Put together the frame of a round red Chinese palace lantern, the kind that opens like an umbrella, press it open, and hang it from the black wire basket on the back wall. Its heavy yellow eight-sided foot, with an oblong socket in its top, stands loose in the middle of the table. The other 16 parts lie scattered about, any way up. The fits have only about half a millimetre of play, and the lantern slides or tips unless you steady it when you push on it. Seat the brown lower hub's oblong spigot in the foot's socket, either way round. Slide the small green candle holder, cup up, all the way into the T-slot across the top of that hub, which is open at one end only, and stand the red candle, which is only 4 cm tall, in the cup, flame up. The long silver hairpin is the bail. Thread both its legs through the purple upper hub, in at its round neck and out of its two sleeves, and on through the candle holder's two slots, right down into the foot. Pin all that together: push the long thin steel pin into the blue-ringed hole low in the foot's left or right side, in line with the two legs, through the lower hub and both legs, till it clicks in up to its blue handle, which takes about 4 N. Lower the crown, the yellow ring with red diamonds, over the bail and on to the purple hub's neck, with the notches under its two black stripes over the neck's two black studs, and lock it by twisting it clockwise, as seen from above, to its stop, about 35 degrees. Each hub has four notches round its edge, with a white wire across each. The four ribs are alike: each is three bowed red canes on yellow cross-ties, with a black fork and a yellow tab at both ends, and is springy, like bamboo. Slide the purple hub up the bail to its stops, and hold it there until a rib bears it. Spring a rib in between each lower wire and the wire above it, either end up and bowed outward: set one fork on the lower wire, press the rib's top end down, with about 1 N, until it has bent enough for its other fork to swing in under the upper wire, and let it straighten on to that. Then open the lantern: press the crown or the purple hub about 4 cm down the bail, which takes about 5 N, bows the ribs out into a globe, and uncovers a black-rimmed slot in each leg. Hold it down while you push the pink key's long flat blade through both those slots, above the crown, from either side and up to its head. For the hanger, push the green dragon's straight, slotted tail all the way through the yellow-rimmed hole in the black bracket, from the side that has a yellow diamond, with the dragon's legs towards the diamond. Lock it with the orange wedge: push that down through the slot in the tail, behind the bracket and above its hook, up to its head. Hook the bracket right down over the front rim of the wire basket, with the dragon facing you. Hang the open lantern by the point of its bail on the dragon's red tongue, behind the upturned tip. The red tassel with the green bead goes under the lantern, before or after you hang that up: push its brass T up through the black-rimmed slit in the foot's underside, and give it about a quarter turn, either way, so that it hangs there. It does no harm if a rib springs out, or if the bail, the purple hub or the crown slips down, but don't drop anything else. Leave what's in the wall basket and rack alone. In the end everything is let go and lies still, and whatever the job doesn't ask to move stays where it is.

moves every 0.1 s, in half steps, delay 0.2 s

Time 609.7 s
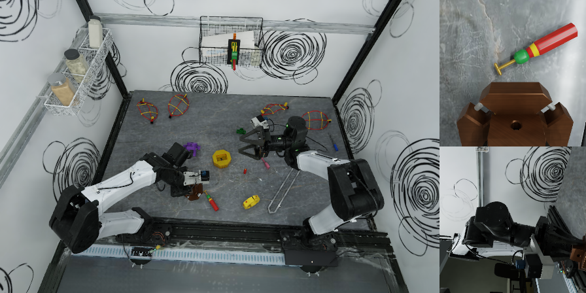C557 R520674370400503495502600509089 L478713346542590507511503401030

L564408542521508430490
L562406541522510428490
L562400541524510427490
L558394544525508425490
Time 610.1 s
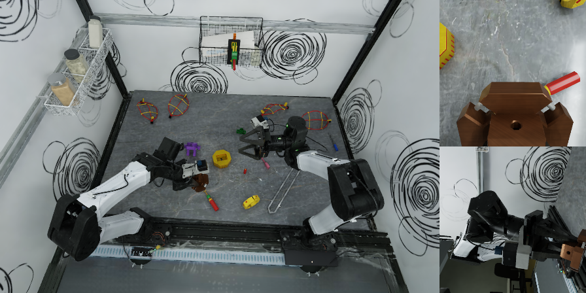C557 R520674370400503495502600509089 L483706351564576512515504401030

L558386544527508426490
L555380546527508426490
L549378548530508425490
L545380548529506427490
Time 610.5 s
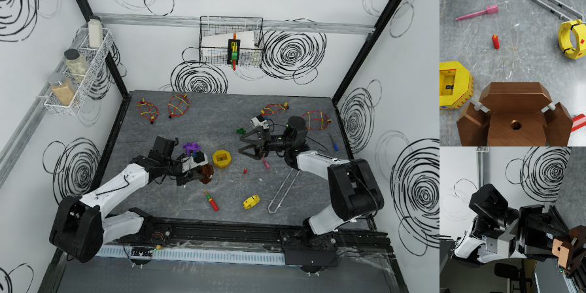C557 R520674370400503495502600509089 L489699357581556517518504402030

L539382547528506429490
L532378546530508432490
L526376545534508434490
L520378540536506440490
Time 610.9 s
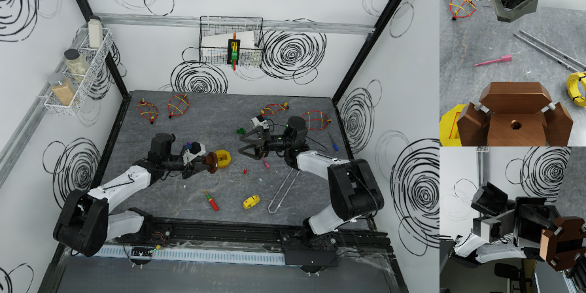C557 R520674370400503495502600509089 L494692364592531522523500403030

L515384532535506446490
L510392521535506458490
L503404511534506466490
L499420502531506475490
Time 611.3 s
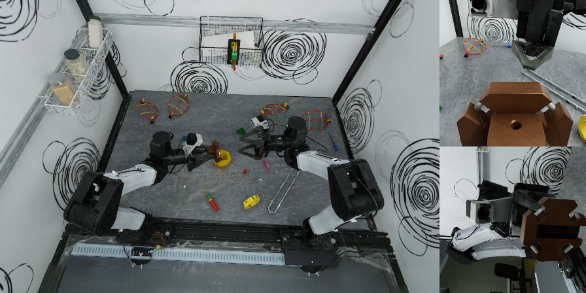C557 R520674370400503495502600509089 L497685371597511524524498403030

L496436498527504482490
L495448497524504488490
L495456497522502491490
L496460498521502490490
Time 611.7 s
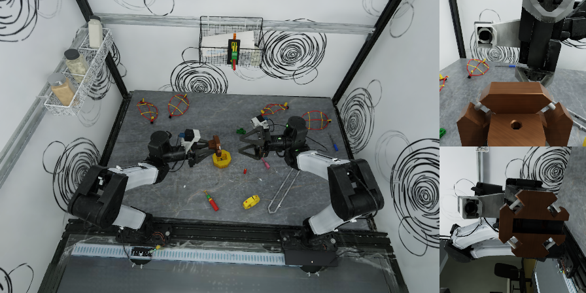C557 R520674370400503495502600509089 L498680371597503523523501403030

L496464498520502492490
L498468499516502495490
L498478499511500497490
L500484500508500497490
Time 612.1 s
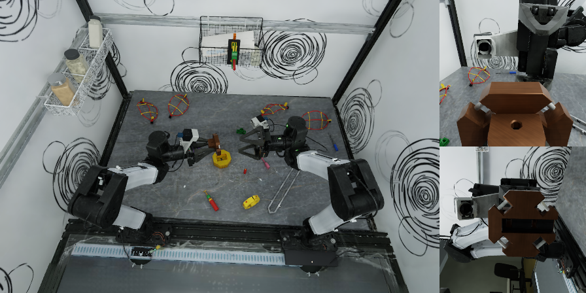C557 R520674370400503495502600509089 L497677371598499522522506403030

L499486502507498499490
L499490502
L501492503
L501498503
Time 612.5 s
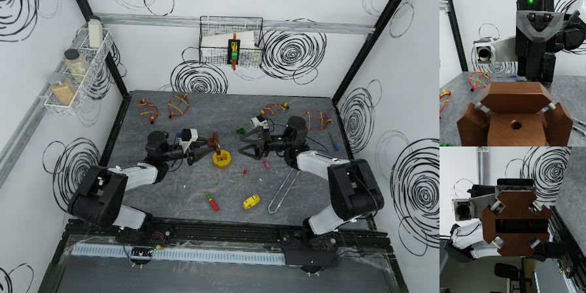C557 R520674370400503495502600509089 L497675371598497522522508403030

L502500505
L502500505
hold
hold
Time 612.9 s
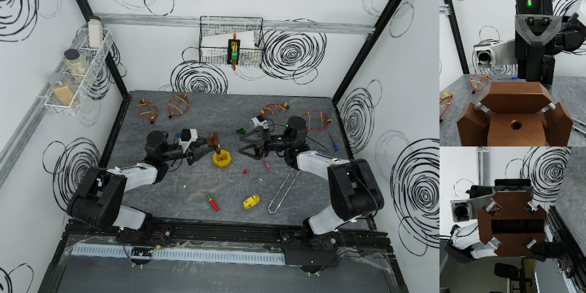C557 R520674370400503495502600509089 L497674371598497522522510403030

L500504500
hold
hold
hold
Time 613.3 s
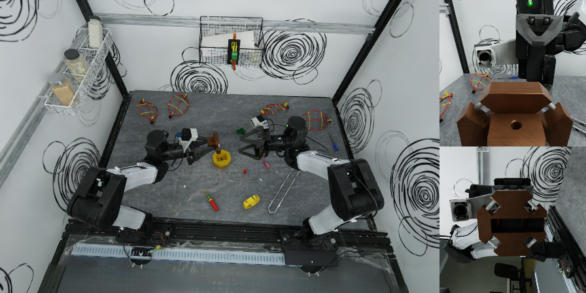C557 R520674370400503495502600509089 L497675371598497522522509403030

hold
R470500505500492500500
R441500510500482500500
R430494513500478500500
R427484510504478500500
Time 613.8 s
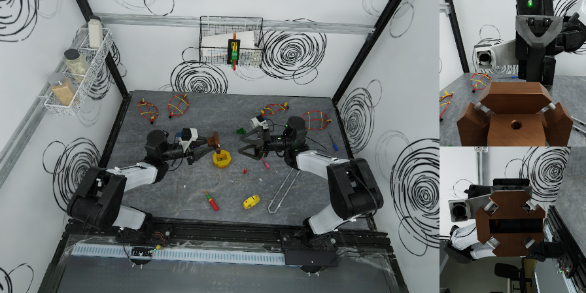C557 R518676370400503492503600507089 L497675371598497522522509403030

R440480507506484501500
R447486506502486501500
R455492504500488500500
R469492504498492499500
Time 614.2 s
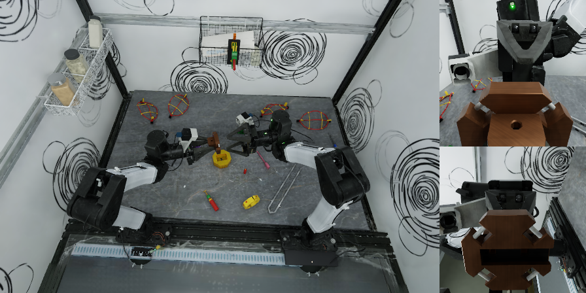C557 R507675372402503482501599510089 L497675371598497522522509403030

R472488501
R474486498
R471490499
R471492499
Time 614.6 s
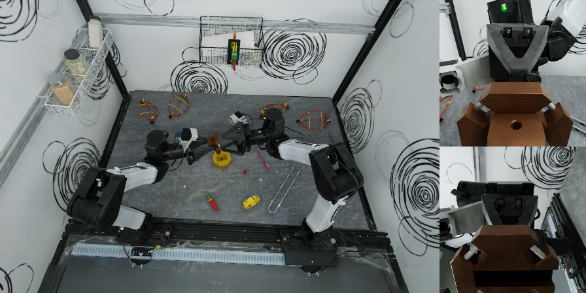C557 R504675372402503479501600510089 L497675371598497522522509403030

R471490503
R478488504
R478488507
R481486506
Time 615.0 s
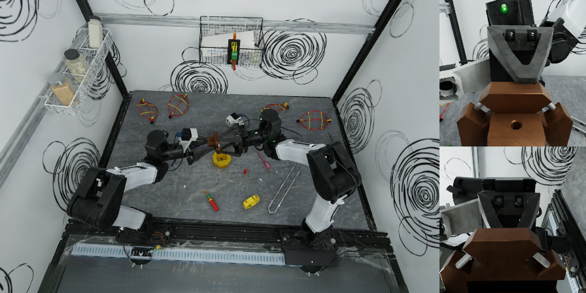C557 R501676370403503477501600509089 L497675371598497522522509403030

R483486507
R485486508
R487486507
R487486507
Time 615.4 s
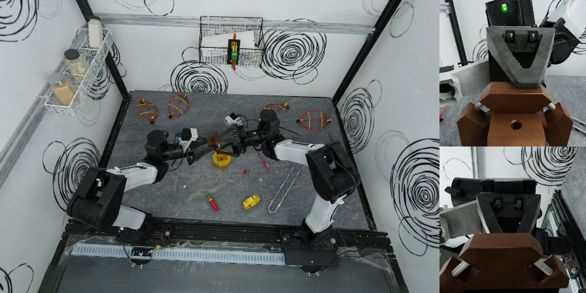C557 R500676370403504477501600509089 L497675371598497522522509403030

R489486508
R489486508
R490490506
R494496503
hold
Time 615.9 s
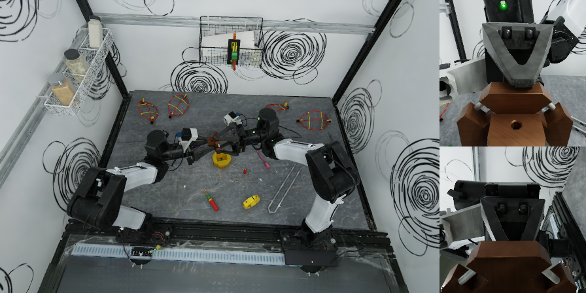C557 R499674371403503478501599510089 L497675371598497522522509403030

hold
R500498500502498501460
R500498500502498501460
R501500498502498501460
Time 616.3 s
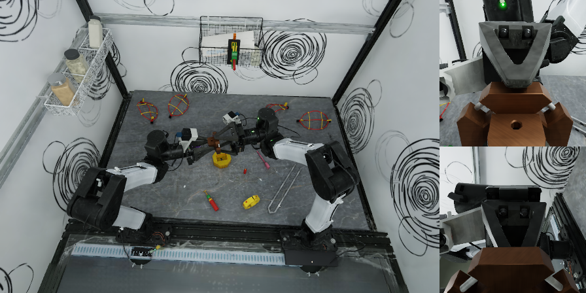C557 R498674371402503478501600509077 L497675371598498522522509403030

R501500498502498501460
R501500498502498501460
hold
hold
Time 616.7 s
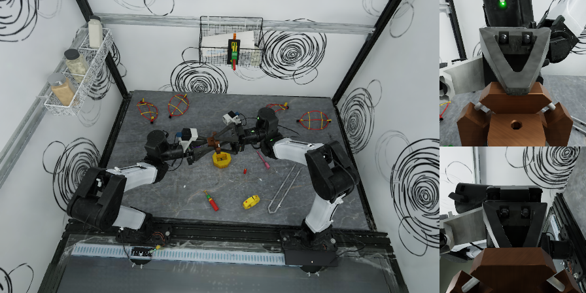C557 R498675372402503478501600509077 L497675371597498522522509403030

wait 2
L500500500500502500514
L500500500500502500514
L500500500500500500513
R501494498 L502508501
R501490498 L502512501493500501500
R502490496 L501514503492500503500
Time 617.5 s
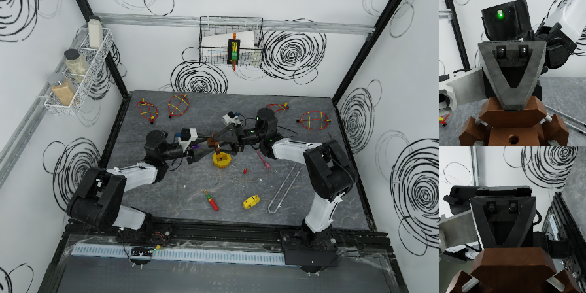C557 R498676372403503478502600508077 L497673371597495522522513403043

R501490498 L501514503492500503500
R501490498 L501514503492500503500
R501490498 L502512501493500501500
R501490498 L501510503495500502500
R501490498 L501510503
R501490498 L501508503
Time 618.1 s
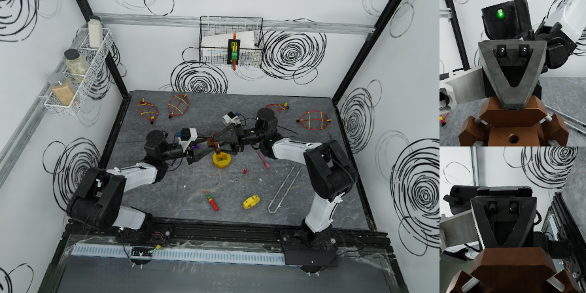C557 R498676372403503478502600509077 L497674371597496522522511403043

R501490498 L500504500
R501490498
R501492498
R501494498
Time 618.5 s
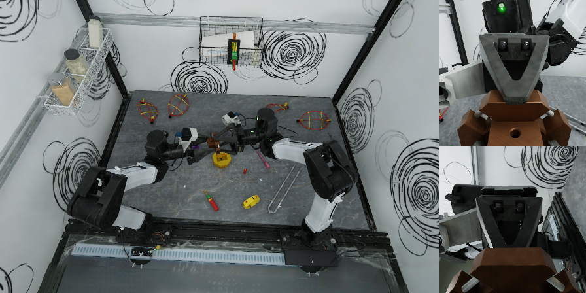C557 R498675372403503478501600509077 L497675371597497522522509403043

hold
hold
hold
hold
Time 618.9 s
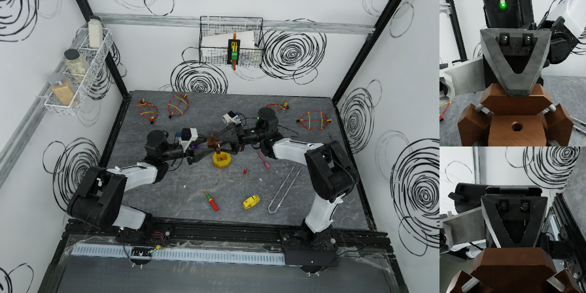C557 R498675372402503478501600510077 L497675371597497522522509403043

L473508495
L446516490499500502500
R496506498499502493490 L447542497498498504500
R493512496500502487490 L464556499499500506500
R489516494499502484490 L486566502499504506500
R485526494500502478490 L489576508499502506500
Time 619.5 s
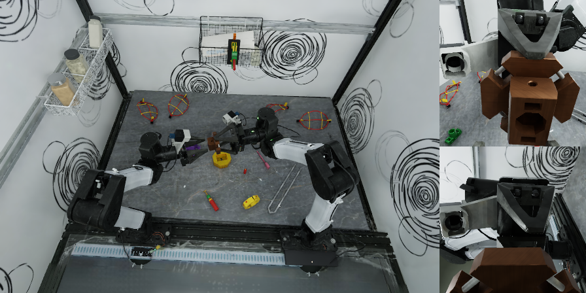C557 R498674371403505478502599511077 L490681372597500526526506404043

R486538493499504472490 L488576514503498508500
R486544493496504469490 L489568512505498507500
R489550490496504464490 L488566514508498506500
R491554491496504460490 L487570516508496506500
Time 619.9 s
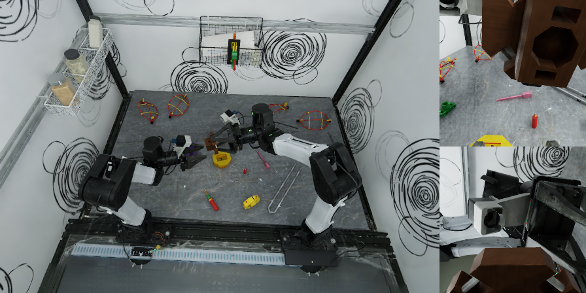C557 R496675371403514479511598515077 L489695374596507526526499403043

R494556490496504460490 L488568514508496506500
R498562490495504457490 L490566515508496506500
R500570491494504454490 L488566519510496507500
R501572494493504453490 L486564522508496506500
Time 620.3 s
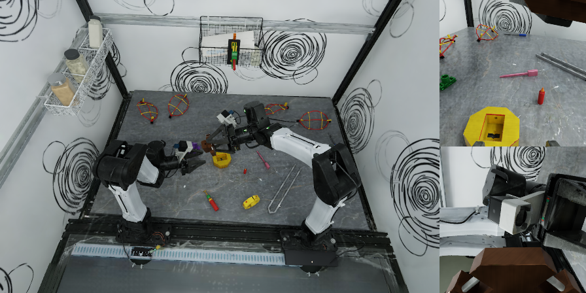C557 R493678371406529482526595519077 L487708376595512527528497404043

R504576497494504452490 L486566527510494507500
R506586501490504450490 L488564532512494508500
R509586500489504452490 L489562530510494507500
R512590502490504445490 L491536522511496506500
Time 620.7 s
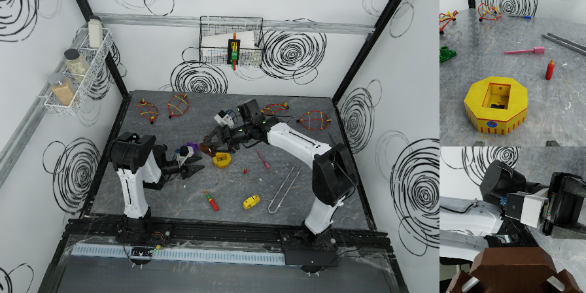C557 R493682371412546486542588523077 L486722378594517529530494405043

R515592501493504440490 L493510517512498502500
R518594505495504436490 L496494512513498500500
R522598505494506434490 L495494509511498501500
R530600507493506431490 L496498507509500500500
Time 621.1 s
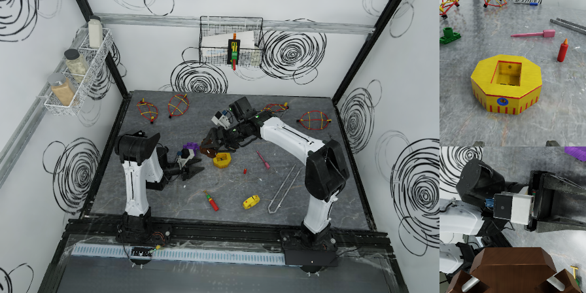C557 R492688374424564490561576525077 L485727380593519530531496405043

R535600507492508428490 L497498505506500501500
R541600508492508428490 L498498504
R547598509492508428490 L499500502
R555598511493508427490
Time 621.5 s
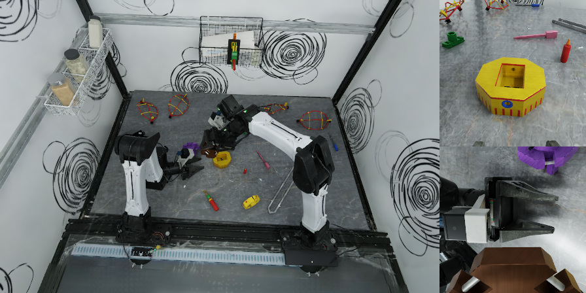C557 R492696378443582496579556525077 L485727381593518531532499405043

R562596514494508425490
R568594517494508425490
R571590514494506429490
R570578505491506439490
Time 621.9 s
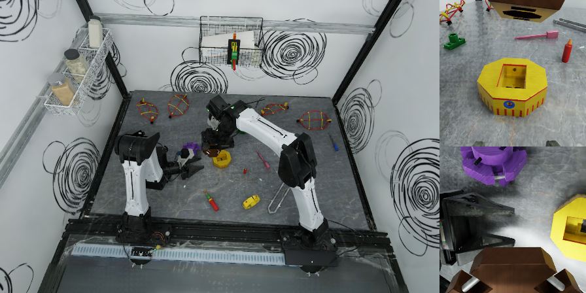C557 R495704385467594502592532524077 L484726381593518531532500405043

R565574496488504449490
R557568489488504458490
R551566488487504464490
R545564487487504469490
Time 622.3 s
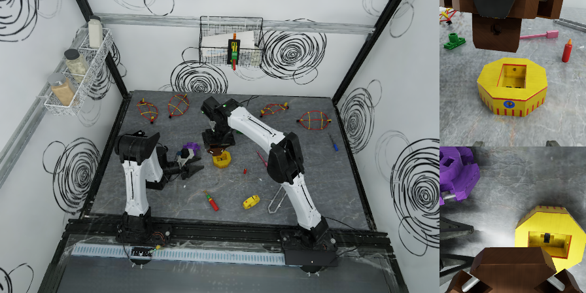C557 R499709389483598504596516523077 L484727381593518531532500405043

R542562488486504470490
R540560487487504473490
R539554486487504473490
R540554487487504473490
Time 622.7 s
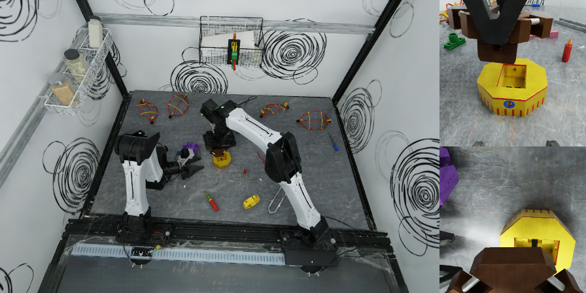C557 R501713390488599505597511522077 L484727381593518531532500405043

R540556489487504473490
R540554484486504475490
R539548482485504477490
R537542481486504479490
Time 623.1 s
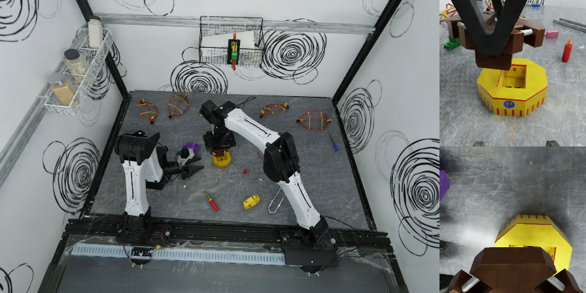C557 R501715391491599505597508522077 L484727381593518531532500405043

R537542481486504479490
R536542478486502479490
R536542478486502479490
R533540479486502479490
R528534481489502483490
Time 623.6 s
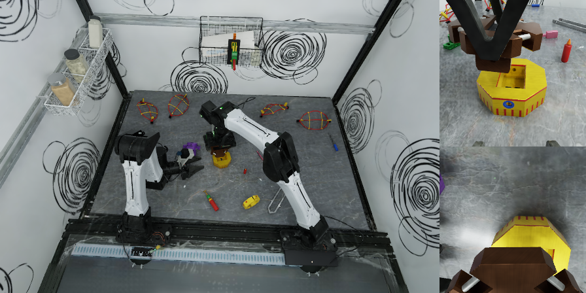C557 R502716391492600505597506522077 L484726381593518531532500405043

R520520483490502488490
R512504490496502495490
R505498496
hold
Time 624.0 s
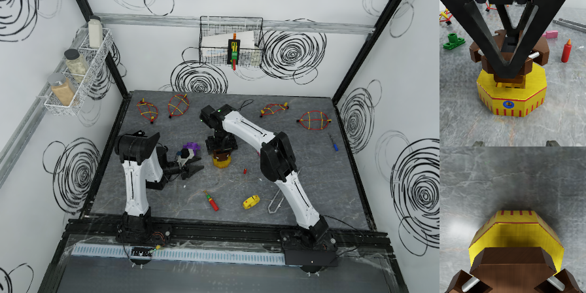C557 R505721388500600500598500522077 L484726381593518531532500405043

R500496500
R500496500
R500496500
R498496499
R497494501
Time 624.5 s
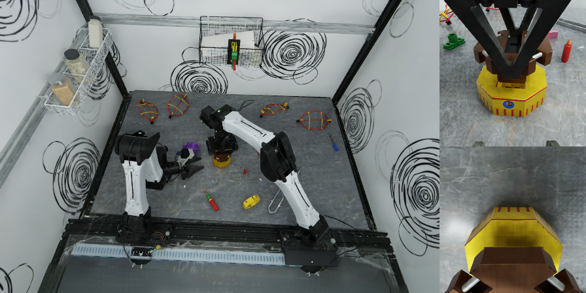C557 R506721388500600499598500521077 L484726381593518531532500405043

R497492501
R496492503
R497492501
R496498503
R497504505
R497508505
R495506504
R495504504
R495502504
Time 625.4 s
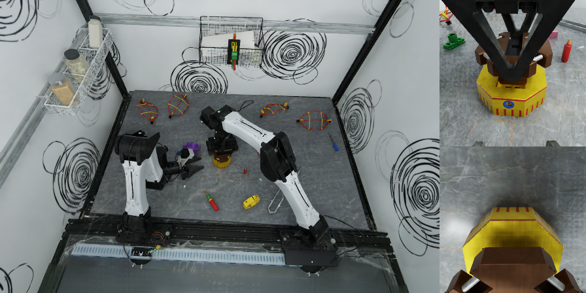C557 R506722388501600499598500521077 L484727381593518531532500405043

R495502504
R496502503
R496502503
hold
hold
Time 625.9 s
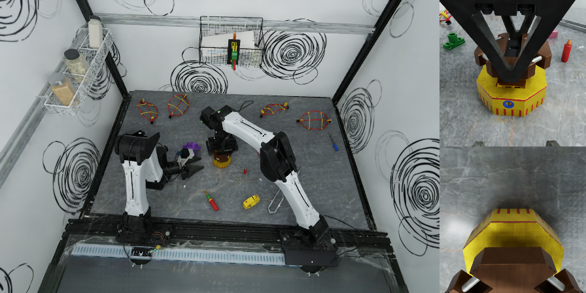C557 R506722388500600499598500521077 L484727381593518531532500405043

hold
hold
hold
R500510500500502500490
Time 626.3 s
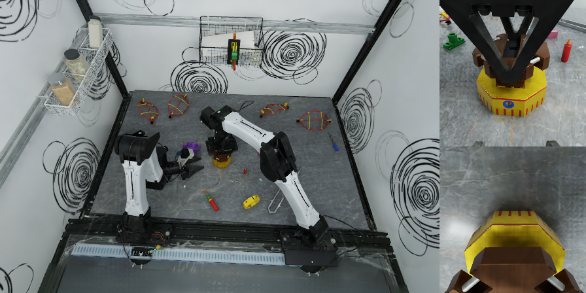C557 R505722389500600500598500521077 L484727381593518531532500405043

R500516500
R500520500
R499518502
R499518502
R499514502
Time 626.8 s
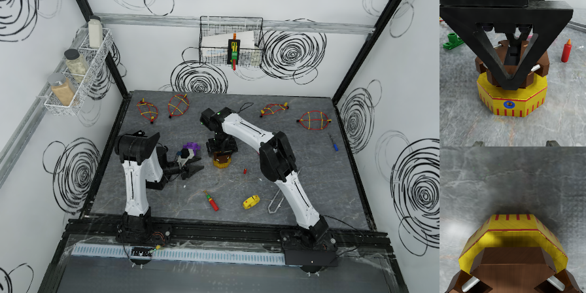C557 R506725388500600499598500521077 L484727381593518531532500405043

R496510503
R498510504
R498508504
R499506502
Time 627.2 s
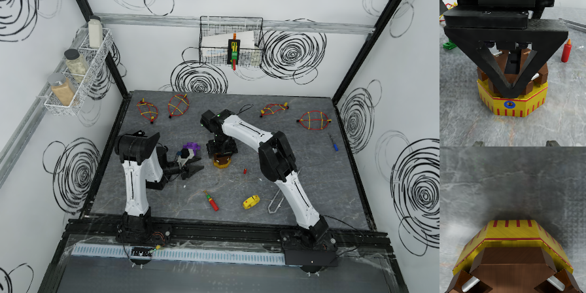C557 R506727388500600500598500521077 L484727381593518531532500405043

hold
hold
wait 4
R500502500500500500514
R500504500500500500514
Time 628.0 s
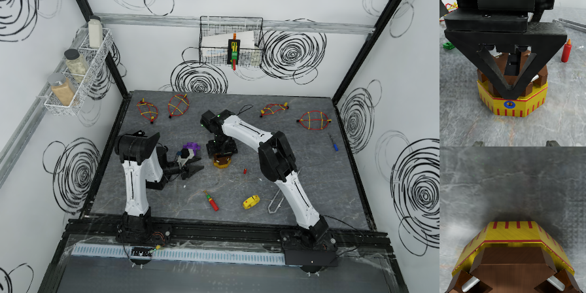C557 R506728388500600500598500520077 L484727381593518531532500405043

R500504500500500500513
hold
R501504498
R502502496
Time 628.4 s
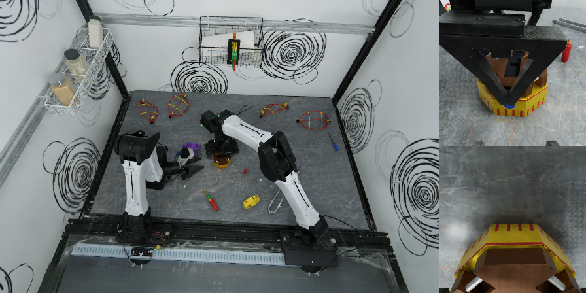C557 R505728389499600500598501520089 L484727381593518531532500405043

R502502496
R502504496
hold
hold
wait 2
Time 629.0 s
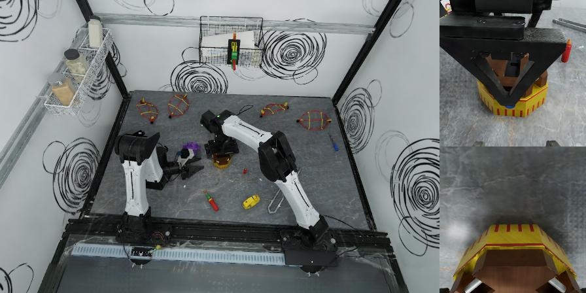C557 R505728389499600500598501520089 L484727381593518531532500405043

R503468504
R504434509501498503500
R512408538511494514500
R521400563518488525500
R538416574526484529500
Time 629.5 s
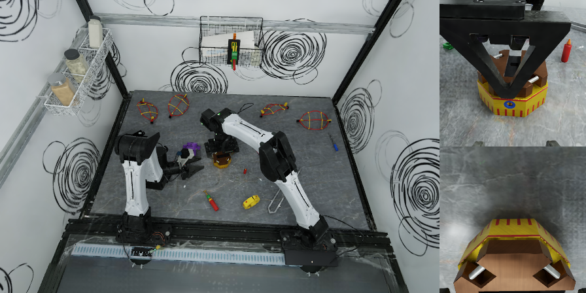C557 R505722390498600502598502520089 L484727381593518531532500405043

R538424583533480535500
R518446561528480528500
R510458564534476529500
R513468570541474530500
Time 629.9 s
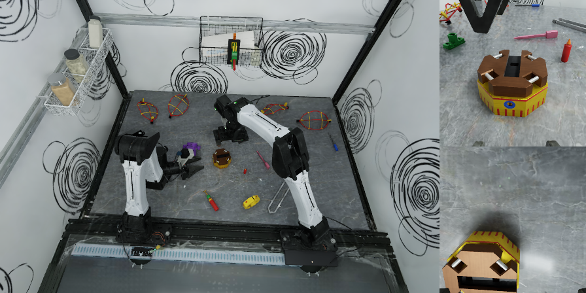C557 R515714400487599511597510523089 L484727381593518531532500405043

R529472567548472529500
R536462579559472530500
R540458584566472530460
R536458582569472527460
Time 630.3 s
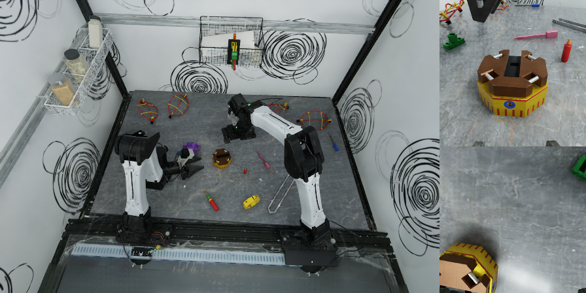C557 R523716405476595521593516534089 L484727381593518531532500405043

R531468570569472522465
R526472563567472519487
R515470557560476515493
R506466553554478512500
